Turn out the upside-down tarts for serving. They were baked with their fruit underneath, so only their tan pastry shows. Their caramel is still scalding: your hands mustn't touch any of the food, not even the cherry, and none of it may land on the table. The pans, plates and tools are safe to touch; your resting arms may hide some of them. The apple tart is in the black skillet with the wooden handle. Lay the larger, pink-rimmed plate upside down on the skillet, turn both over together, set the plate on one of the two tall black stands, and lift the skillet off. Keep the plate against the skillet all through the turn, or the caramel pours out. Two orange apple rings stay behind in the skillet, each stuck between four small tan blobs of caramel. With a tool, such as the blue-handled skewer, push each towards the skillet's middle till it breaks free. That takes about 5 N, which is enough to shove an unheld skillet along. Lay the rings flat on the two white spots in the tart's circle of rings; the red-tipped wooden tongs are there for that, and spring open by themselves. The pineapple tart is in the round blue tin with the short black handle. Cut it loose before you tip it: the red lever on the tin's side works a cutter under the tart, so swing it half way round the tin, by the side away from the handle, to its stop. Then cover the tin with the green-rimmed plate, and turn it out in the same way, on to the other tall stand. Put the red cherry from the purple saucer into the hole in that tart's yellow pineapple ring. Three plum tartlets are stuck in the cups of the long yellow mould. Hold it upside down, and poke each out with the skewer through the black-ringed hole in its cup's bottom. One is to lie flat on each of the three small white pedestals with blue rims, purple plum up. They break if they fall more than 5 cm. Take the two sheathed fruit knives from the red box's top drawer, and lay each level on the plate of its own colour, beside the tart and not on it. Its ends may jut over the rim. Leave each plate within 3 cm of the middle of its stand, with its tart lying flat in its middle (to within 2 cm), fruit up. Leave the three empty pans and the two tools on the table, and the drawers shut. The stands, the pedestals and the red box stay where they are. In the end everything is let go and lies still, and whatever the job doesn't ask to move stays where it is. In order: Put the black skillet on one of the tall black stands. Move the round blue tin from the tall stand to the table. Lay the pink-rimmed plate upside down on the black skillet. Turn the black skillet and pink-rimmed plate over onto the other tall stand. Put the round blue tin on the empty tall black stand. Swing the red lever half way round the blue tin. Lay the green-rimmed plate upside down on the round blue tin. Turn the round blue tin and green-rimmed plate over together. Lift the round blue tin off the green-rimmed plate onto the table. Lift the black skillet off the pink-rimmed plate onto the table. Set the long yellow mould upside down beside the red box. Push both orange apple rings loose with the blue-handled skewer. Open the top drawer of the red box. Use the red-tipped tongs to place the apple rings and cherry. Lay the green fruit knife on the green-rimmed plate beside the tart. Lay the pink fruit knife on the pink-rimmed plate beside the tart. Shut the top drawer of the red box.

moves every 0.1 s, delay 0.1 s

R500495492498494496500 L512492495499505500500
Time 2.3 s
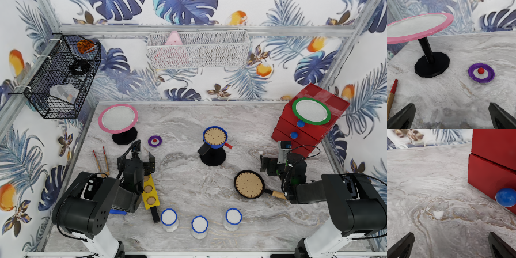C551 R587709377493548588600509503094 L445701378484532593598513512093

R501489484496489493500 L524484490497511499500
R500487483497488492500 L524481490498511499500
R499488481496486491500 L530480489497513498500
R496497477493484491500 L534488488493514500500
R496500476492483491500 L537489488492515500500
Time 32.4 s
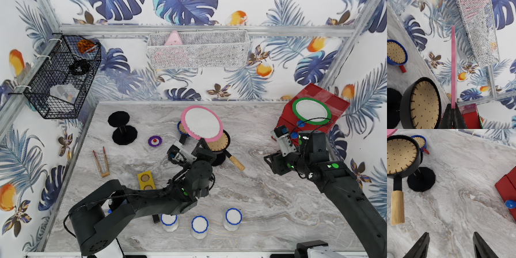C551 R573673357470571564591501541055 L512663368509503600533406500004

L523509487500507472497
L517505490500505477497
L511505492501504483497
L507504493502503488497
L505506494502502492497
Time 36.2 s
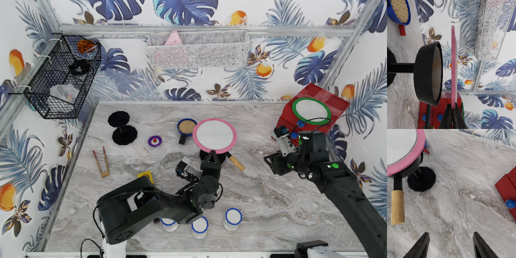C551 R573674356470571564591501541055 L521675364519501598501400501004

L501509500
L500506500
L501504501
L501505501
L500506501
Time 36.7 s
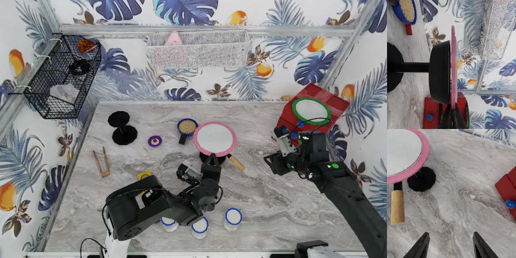C551 R573674356470571564591501541055 L522680364519501598501400501004

L500505501
L500503500
hold
hold
hold
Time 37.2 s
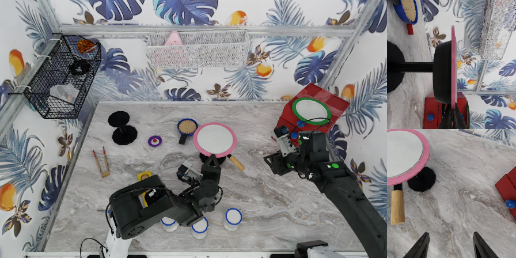C551 R573674356470571564591501541055 L522681364519500598500400500004

hold
L500501500500500500540
L500501500500500500540
L500502501499500501540
L500504501499500502524
L500505501498500502516
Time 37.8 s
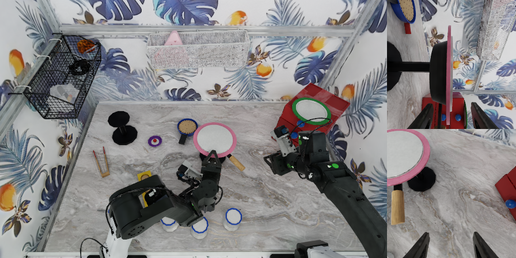C551 R573674356470571564591501541055 L522680364519499598498400499055

L500505501498500502505
L500505501
L500505501
L500505501
L499509507
L498512513
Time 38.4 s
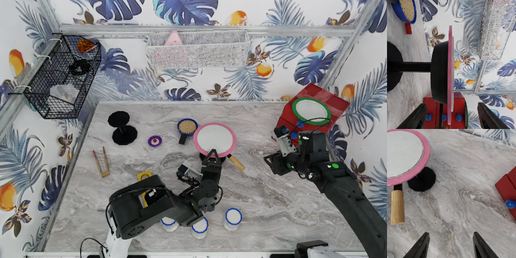C551 R573674356470571564591501541055 L522680364519500598500400500065

L499512514
L500508517
L502501516
L504496515
L504498513
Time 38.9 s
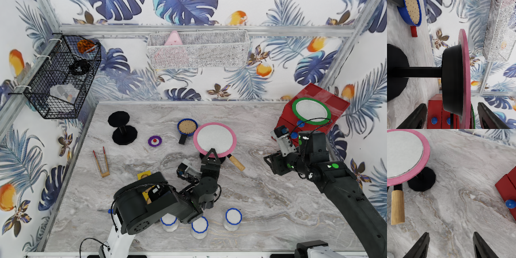C551 R573674356470571564591501541055 L521684368519501598501400501065

L503499510
L503501510
L502500511
L502501513
L501501511
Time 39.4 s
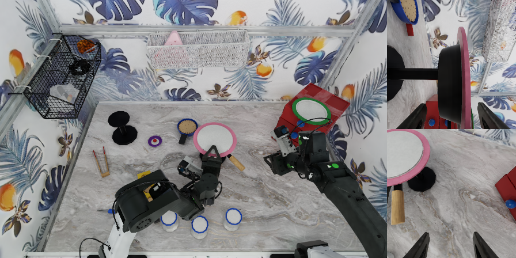C551 R573674356470571564591501541055 L522683371519501598501400501065

L502501508
L501501505
L501501504
L501501504
L501501504
L501501504
L501501504
L501501504
L500501504
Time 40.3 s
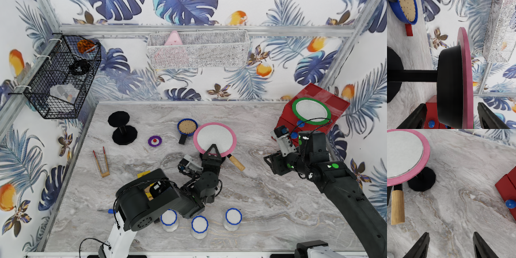C551 R573674356470571564591501541055 L523684372519501598501400501065

L500500503
L500500502
hold
hold
L500500501501500501460
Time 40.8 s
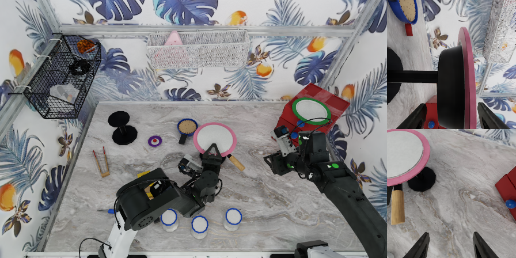C551 R573674356470571564591501541055 L523684373519501598500400501065

L500500501501500500460
L500499501501500500460
L499500501500500501469
L499500501500500501470
L499500501500500501470
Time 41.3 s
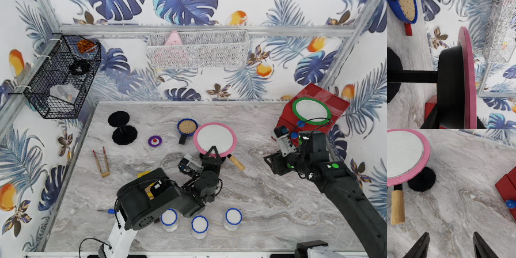C551 R573674356470571564591501541055 L523684373520501598500400501031

L499493500
L499485501
L499477500
L499469500
L496456501502499501490
L493443502504498502490
L485440504507495507490
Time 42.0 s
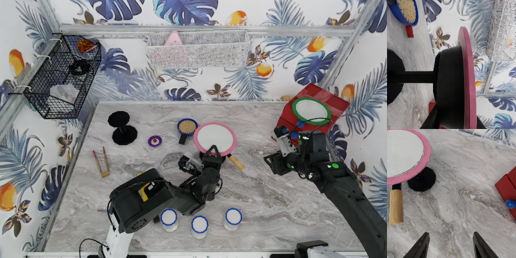C551 R573674356470571564591501541055 L523682373520507598507400505031

L480437507509494511490
L475442508511493515490
L472448508511492518490
L472451507511491519490
L471452506510491519490
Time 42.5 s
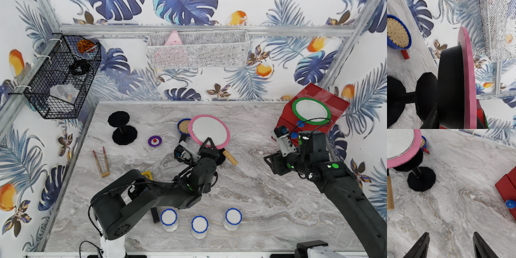C551 R573674356470571564591501541055 L516674376514509599532405504031

L470452505510491519490
L469452505510491519490
L468452505510490519490
L468454504509490520490
L468456504509490520490
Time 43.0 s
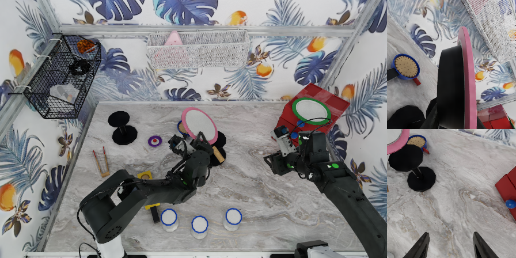C551 R573674356470571564591501541055 L507670380505509599560420504031

L468456504508491520490
L467457504508491520490
L467457503508491520490
L468458502507491520490
L468459502507491521490
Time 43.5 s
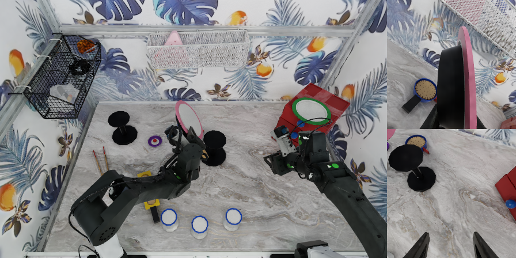C551 R573674356470571564591501541055 L497666384495509599582444509031

L468460501506491521490
L467461502506491521490
L467462501505490521490
L468462501505491521490
L468462501505491521490
